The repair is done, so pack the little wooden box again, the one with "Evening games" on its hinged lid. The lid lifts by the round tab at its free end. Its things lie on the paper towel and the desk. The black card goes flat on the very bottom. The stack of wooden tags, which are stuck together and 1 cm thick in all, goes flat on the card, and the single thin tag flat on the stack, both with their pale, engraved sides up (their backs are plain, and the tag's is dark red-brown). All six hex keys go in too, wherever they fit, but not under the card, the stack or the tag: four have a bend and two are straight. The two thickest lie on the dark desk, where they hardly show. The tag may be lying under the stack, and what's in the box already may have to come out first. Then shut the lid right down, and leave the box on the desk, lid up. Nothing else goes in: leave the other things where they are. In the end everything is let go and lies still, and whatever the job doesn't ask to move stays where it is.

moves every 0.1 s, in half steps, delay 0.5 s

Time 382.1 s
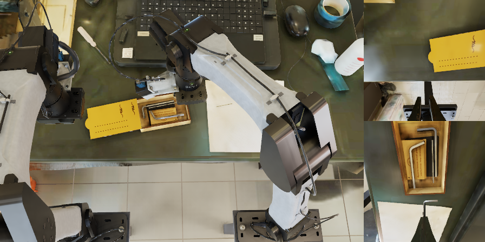C571 R508685329500600501483499599001 L443681312500600500600500502012

R469526510500486498500
R475522510502488498500
R481524511502490498500
R483528507500490498500
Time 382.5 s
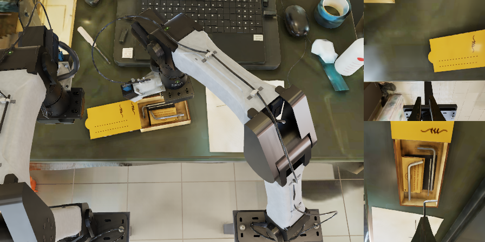C571 R501688330500600500473500596001 L443681312500600500600500502012

R486532503498490496500
R488536501498490496500
R488536499498492496500
R492534495496494494500
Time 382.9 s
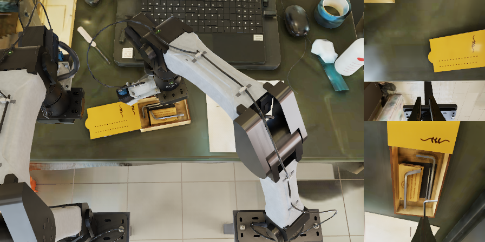C571 R498691331500600500468500595001 L443681312500600500600500502012

R497532492495494492500
R497530492495494492500
R497526492494494494500
R498524494496496494500
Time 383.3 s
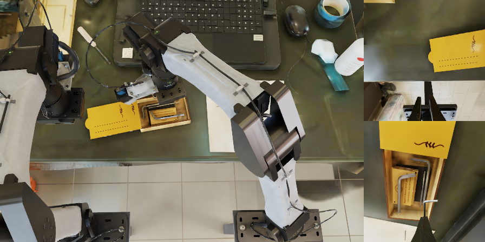C571 R497692333499600502465497594001 L443681312500600500600500502012

R498524494496496494500
R498524494496496494500
R498524494496496494500
R498524494496496494500
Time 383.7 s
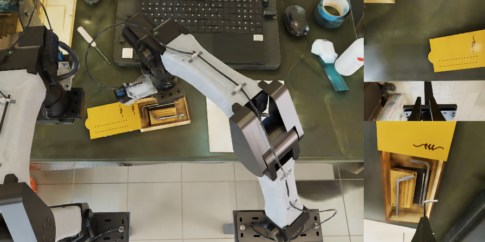C571 R496693333499600502465498594001 L443681312500600500600500502012

R498524494496496494500
R498522494496496494500
R500516496
R500506500
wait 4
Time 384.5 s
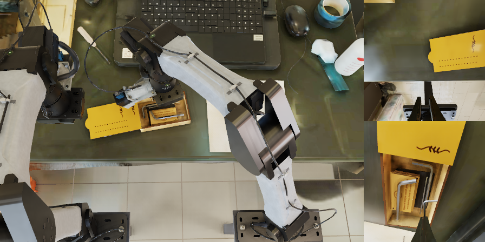C571 R496696332500600500463500593001 L443681312500600500600500502012

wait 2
R500498502
R500496502
R500496502
R506510504
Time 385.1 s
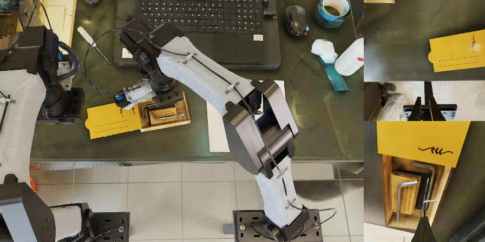C571 R496697331501600500463501593001 L443681312500600500600500502012

R514522507
R514530505
R516532499
R512526501
R512522501
R510520501
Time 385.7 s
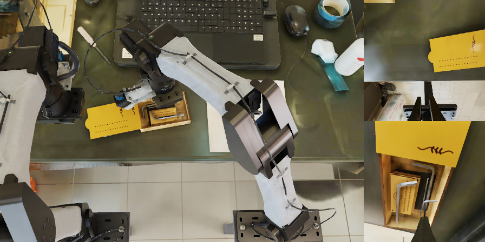C571 R496697332501600500462500593001 L443681312500600500600500502012

R510518503
R510514501
R512510501
R512508501498504500514
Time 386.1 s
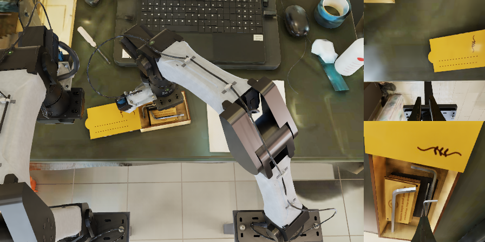C571 R496701332501600501461500592001 L443681312500600500600500502012

R510508503498504500509
R510506503498504500505
R510506503
R510506505
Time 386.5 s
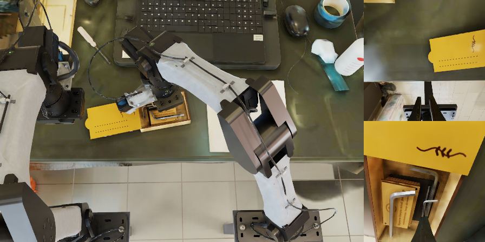C571 R496703332501600501461500592001 L443681312500600500600500502012

R510506505
R510506505
R508484507504504502500
R505462508508504507500
